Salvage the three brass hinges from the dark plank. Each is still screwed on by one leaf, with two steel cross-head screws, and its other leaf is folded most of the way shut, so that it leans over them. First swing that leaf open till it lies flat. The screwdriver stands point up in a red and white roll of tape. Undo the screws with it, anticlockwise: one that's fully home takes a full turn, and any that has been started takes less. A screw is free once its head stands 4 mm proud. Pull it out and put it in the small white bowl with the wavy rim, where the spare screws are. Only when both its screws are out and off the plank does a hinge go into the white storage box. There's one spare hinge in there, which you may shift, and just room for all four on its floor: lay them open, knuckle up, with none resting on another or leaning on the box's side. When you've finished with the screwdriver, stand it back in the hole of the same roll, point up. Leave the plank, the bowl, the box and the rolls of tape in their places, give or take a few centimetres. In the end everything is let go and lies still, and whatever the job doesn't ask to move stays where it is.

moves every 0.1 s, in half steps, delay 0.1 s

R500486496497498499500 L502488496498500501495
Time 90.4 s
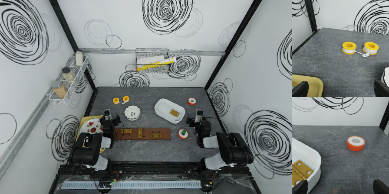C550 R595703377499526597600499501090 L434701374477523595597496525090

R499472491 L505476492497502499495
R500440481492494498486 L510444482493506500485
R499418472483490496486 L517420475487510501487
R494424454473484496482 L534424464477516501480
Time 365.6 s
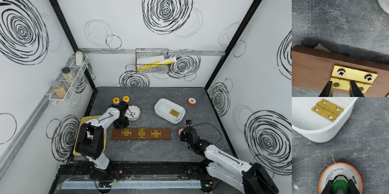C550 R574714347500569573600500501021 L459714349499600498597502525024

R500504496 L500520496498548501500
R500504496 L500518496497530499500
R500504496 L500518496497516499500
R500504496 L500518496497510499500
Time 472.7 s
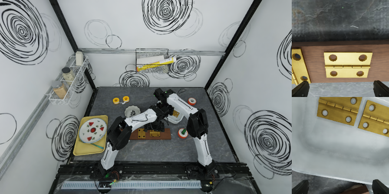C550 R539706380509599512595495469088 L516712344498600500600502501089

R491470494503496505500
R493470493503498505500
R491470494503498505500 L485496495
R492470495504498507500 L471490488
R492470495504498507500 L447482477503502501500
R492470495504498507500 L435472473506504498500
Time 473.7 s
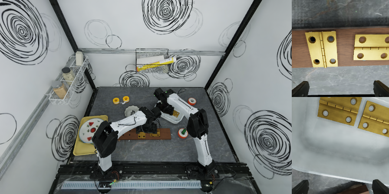C550 R539706380509599512595496469088 L501705338499600504600501500089

R492476495503498505500 L429470508523512499500
R492476495503498505500 L429468512525512498500
R492476495503498505500 L428468513525514498500
R495476496503498505500 L454482513519512500500
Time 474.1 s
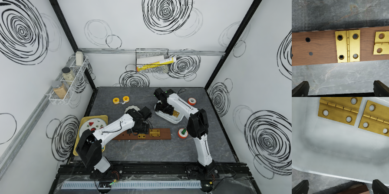C550 R539706380508599512595496469088 L488699338500599515600500497089

R489474486502494506500 L455482515519512500500
R485472476502492506500 L450482515519514500500
R481470467500490507500 L433476514522514500500
R466470448500484507500 L428466518525514498500
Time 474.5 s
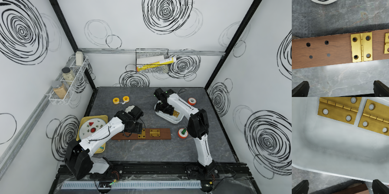C550 R539705379508599512595496469088 L478694338502597524600500493089

R457470433498480508500 L433464522526516500500
R451472424495478508500 L437470524523518499500
R447478422497476509500 L442472528522520500500
R451486420497476509500 L443470530522522498500
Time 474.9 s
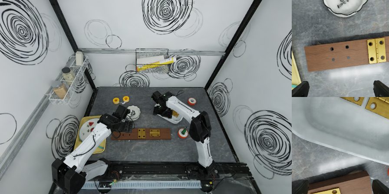C550 R533703370506599510597497478088 L463687340503593536600500492089

R455492419494476509500 L450470532522524498500
R450500423495476510500 L466474529519524497500
R450504430498478511500 L484482527516524495500
R455508434498480511500 L497488525513522494500
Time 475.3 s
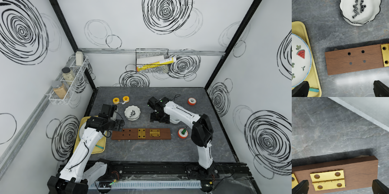C550 R527704357504600507599497490088 L451682342503589545599502489089

R466500455499486510500 L506492525510518494500
R471500469500492512500 L514494522508514495500
R475502476501494509500 L519496521507512493500
R478506474501496509500 L519496521507508493500
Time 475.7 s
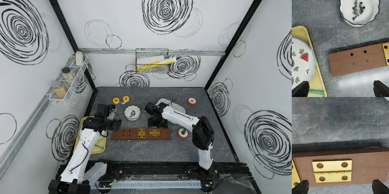C550 R523708350502600505600498497088 L449681343505589546599503484089

R477506472501494509500 L517496520507506493500
R479502475501496509500 L516496521507506493500
R479496482501498509500 L516496521507506493500
R480494484503500508500 L516496521507506493500
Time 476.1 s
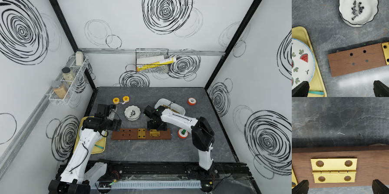C550 R522711347501600505600499500088 L449681343506588546598502483089

R483496485503502508500 L516498521506506494500
R485500481502502506500 L516498521506506494500
R486496485502502506500 L514498517506504494500
R488490489502502506500 L511500514504504495500
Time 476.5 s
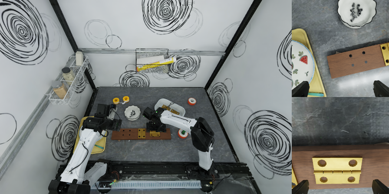C550 R521713345501600505600499500088 L450681344507588547598502482089

R490486492502502506500 L511500514504504495500
R493486493 L510502512
R493486493 L510502512
R493486493 L510502512
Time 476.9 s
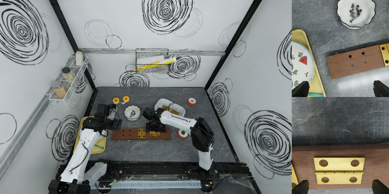C550 R520713345500600505600500500088 L450681344508588548598502481089

R493488493 L510500512
R493490493 L509500513
R493492493 L509500513
R493490493 L510500512
R495492492 L510500512
R496492493 L510500512
R496492493 L509500513
R494490494 L509500513
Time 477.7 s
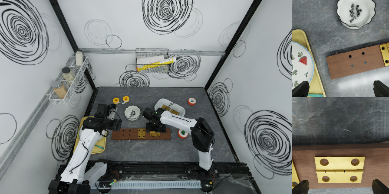C550 R520713345500600506600500499088 L450681344508587548598501481089

R494490494 L509500511
R494490494 L508502509
R494490494 L505502508
R494490494 L507502507
R494490494 L507502507
R494490494 L505502508
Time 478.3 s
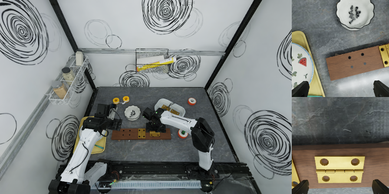C550 R520713345500600506600500499088 L451680345508587549598501481089

R497494495 L505502508
R498498497 L505502508
L505502508
L505502508
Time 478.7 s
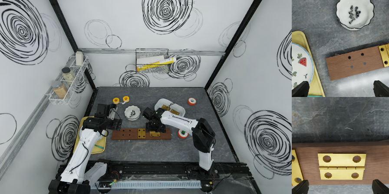C550 R519712344498600506600502499088 L451680345509587549598501481089

L504502507
L503504505
L502504503
L501502502
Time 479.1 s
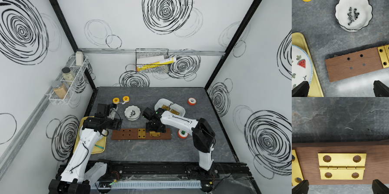C550 R519712344498600506600502499088 L451680345510586549598500480089

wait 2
R499504498500496500500
R496508500500494500500
R496514500500494500500
R497518502
R498524501
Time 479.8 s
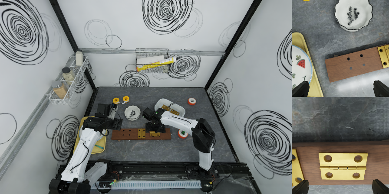C550 R519712344498600506600502500088 L451681345510587549598500480089

R498526501
R497526502
R497524502
R497520502
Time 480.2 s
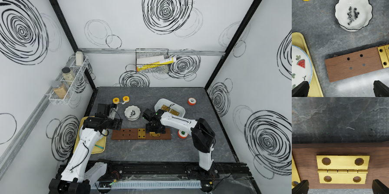C550 R519714344497600506600503500088 L451681345510587549598500480089

R498516501
R498514501499494498500
R500514500498494497500
R500514500498494497500
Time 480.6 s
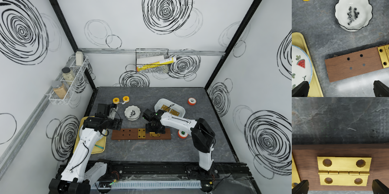C550 R519715344497600507600503500088 L451681345510587549598500480089

R501514502498496497500
R501514502
R501514502498496497500
R500514500498496497500
R501514502498496497500
R500514500
R501514502
R501514502
R501514502
R500514500
R500514500
R500514500
R501512502
R501512502
R500512500
R500512500
R500512500
R500512500
R500512500
R501510502
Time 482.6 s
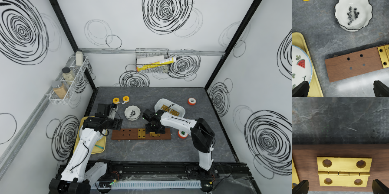C550 R519715344497600506600503501088 L451681345510587549598500480089

R499506503
hold
hold
R498504501
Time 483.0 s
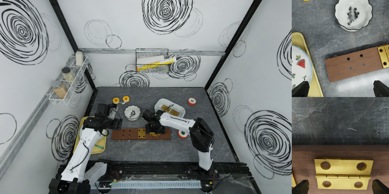C550 R519717344498600505600502502088 L451681345510587549598500480089

R498510501
R499516503
R502522499
R503524498
R502520499
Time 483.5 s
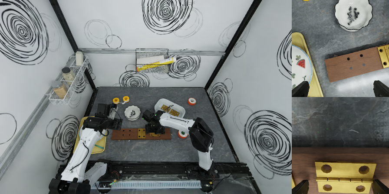C550 R519718344498600506600502502088 L451681345510587549598500480089

R500512500
R500508500
R500508500
R500508500
R500508500
R500508500
R500508500
R500508500
R500508500500500500495
R500508500500500500495
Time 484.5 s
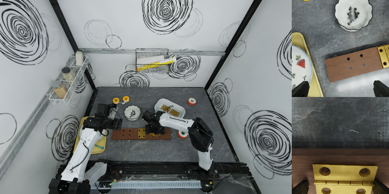C550 R519719344498600506600502502087 L451681345510587549598500480089

R500508500500500500490
R498506501498500501490
R497506499498500501490
R499508498498500501490
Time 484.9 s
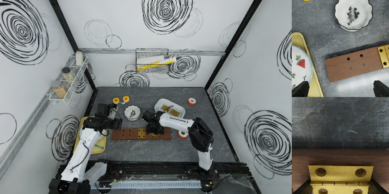C550 R519719344499600506600501502077 L451681345510587549598500480089

R499506498498500501495
R500506500498500501495
R500506500498500501495
R500508500500500500505
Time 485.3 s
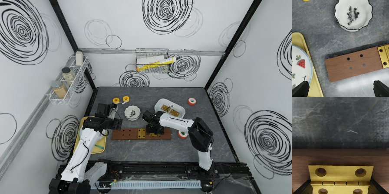C550 R519719344499600506600501502077 L451681346510587549598500480089

R500506500
R500506500
R497506499
R499506498
R499506498
R499506498
R499496498
R499486498
R502460506498504501500
R504434514499506503500
R511406536500516504500
R521390551502524503500
R536392567504532502500
R547406570502536499500
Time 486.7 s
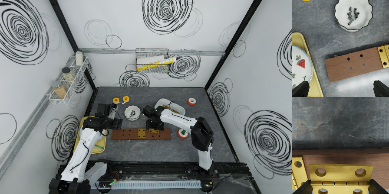C550 R518709350496600507600505497077 L451681346510587549598500480089

R554438570498536497500
R557460570497534495500
R549474554497528495500
R546474556498528497500
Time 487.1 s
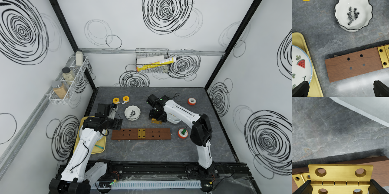C550 R524701363496600508598505481077 L451681346510587549598500480089

R543472563502528499500
R537470562503526501500
R543472567504528500500
R546474568503528501500
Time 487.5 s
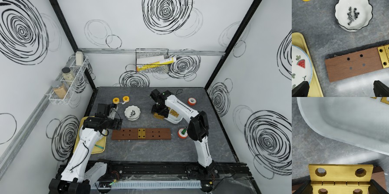C550 R529701373497600508595505470077 L451681346510587549598500480089

R542474561503526501500
R539478553503524501500
R534480542502522499500
R529480534502520499500
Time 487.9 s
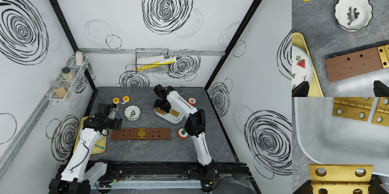C550 R533702383497600509591506460077 L451681346510587549598500480089

R527480528502518499500
R527480523502516499500
R526478519503514498500
R525478517503514498500
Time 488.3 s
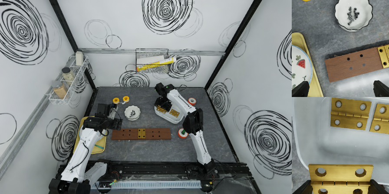C550 R535703388498600509589506455077 L451681346510587549598500480089

R522478516503512498500
R524478518503512498500
R525480520503514498500
R526480514503512498500
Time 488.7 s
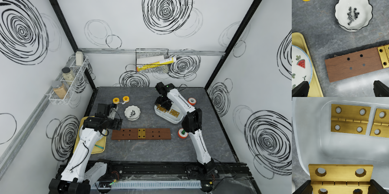C550 R536704391498600509588506452077 L451681346510587549598500480089

R523478509503510498500
R519476504503508498500
R518476503503508498500
R517476501503508498500
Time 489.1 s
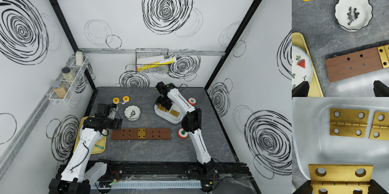C550 R537704392498600509587506451077 L451681346510587549598500480089

R516476502503508498500
R516476502503508498500
R516476502503508498500
R516476502503508498500
R516474502503506498500
R517476504503506498500
R515478505503506498500
R515482505503506498500
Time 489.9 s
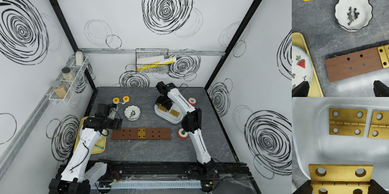C550 R537703391498600509586506450077 L451681346510587549598500480089

R515484505503504498500
R514486503
R514486503
R514486503503504498500
R514486503
R514486503503504498500
R514484503503504498500
R515484505503504498500
R515484505503504498500
R515484505503504498500
R514484503503504498500
R512484504503504498500
R511484502
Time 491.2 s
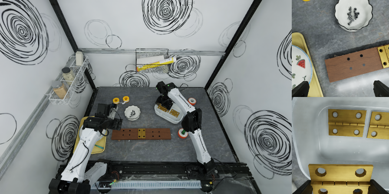C550 R537703392498600509586506449077 L451681346510587549598500480089

R509484503
R509484503
R509484503
R509486503
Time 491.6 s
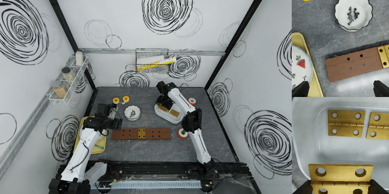C550 R538703392499600509586506449077 L451681346510587549598500480089

R508486502
R509502503
R509516503501504497500
R512542504498502497500
R511546510499502498500
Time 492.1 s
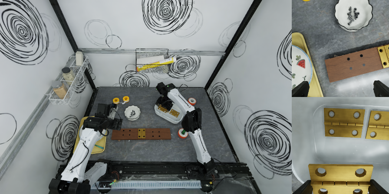C550 R538707391500600507586503449077 L451681346510587549598500480089

R510536512
R507530515
R501532513503500501500
R503532508
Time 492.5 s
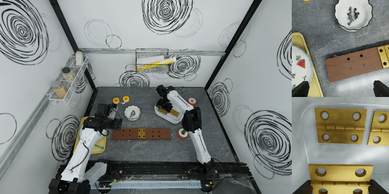C550 R539714391501600504585501448077 L451681346510587549598500480089

R501524509
R502526506
R502522503
R502520503
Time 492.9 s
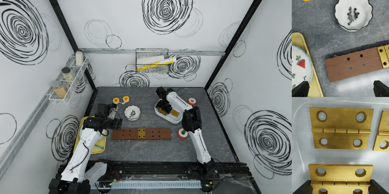C550 R539719392501600504585502448077 L451681346510587549598500480089

R502514503
R502512503
R500510504
R501514502
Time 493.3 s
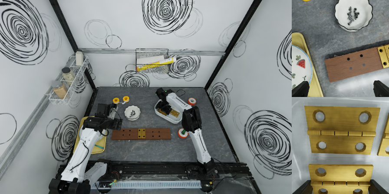C550 R539722392501600505585502448077 L451681346510587549598500480089

R501508502
R503506501
hold
hold
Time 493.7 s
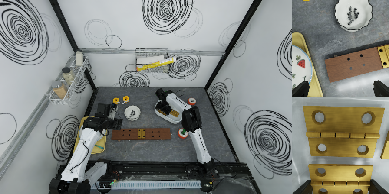C550 R539723392500600505585502448077 L451681346510587549598500480089

hold
R503500498
R503500498
hold
hold
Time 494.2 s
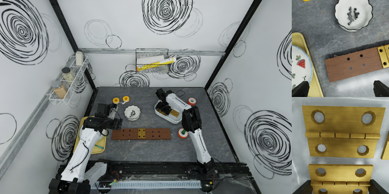C550 R539724392501600505585502448077 L451681346510587549598500480089

hold
hold
R503496501
R501496502
R501496502
R501496502
R501496502
R501496502
R501496502
R501496502
R501496502
R501496502
R501496502
R501496502
hold
hold
R498496501
R497496499
R498498501
R499502503
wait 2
R500500500500502500514
R500500500500500500506
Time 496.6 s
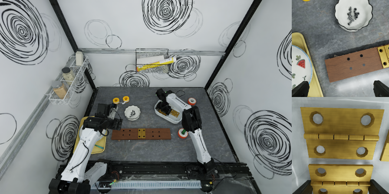C550 R540724392501600505585502448078 L451681346510587549598500480089

hold
hold
hold
hold
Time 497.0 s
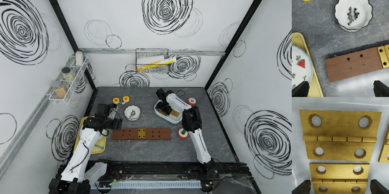C550 R540724392501600505585502448083 L451681346510587549598500480089

hold
R497492499
R497482499
R500448500
R501418502
R502402496500496500500
R506406484496492498500
